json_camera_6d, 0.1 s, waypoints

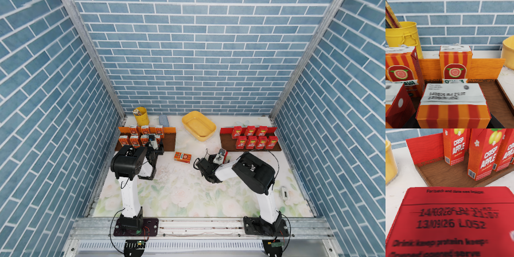R 180 186 968, 48 -37 80, 86 38 -34, 83. L -229 80 994, 0 -64 77, 100 1 1, 59. Camera 890, 1 -64 -77
{"right": {"position": [0.180, 0.186, 0.968], "rotation": [0.179, -0.846, -0.502, 0.860, 0.382, -0.338], "gripper": 0.083}, "left": {"position": [-0.229, 0.080, 0.994], "rotation": [0.008, -0.767, -0.642, 1.000, 0.005, 0.007], "gripper": 0.059}}

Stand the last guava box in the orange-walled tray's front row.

{"right": {"position": [0.180, 0.174, 0.938], "rotation": [0.164, -0.880, -0.445, 0.863, 0.347, -0.367], "gripper": 0.084}, "left": {"position": [-0.229, 0.079, 0.995], "rotation": [0.003, -0.761, -0.649, 1.000, 0.002, 0.002], "gripper": 0.060}}
